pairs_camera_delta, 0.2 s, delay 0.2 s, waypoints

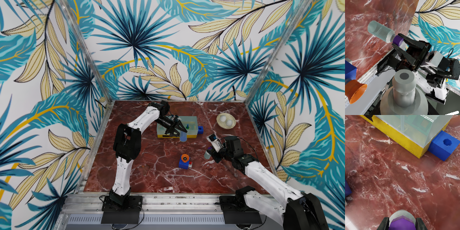R 222 204 850, -46 0 89, 77 -50 40, 30. L 61 104 814, 84 54 7, 49 -71 -50, 40. Camera 889, 1 -62 -78

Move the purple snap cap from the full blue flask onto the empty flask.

R: position x=+0 y=+0 z=-3 rotation rx=+0.2 ry=-0.1 rz=+0.0 grip=+30 | L: position x=+10 y=-14 z=-2 rotation rx=-5.7 ry=-4.1 rz=-0.6 grip=-11
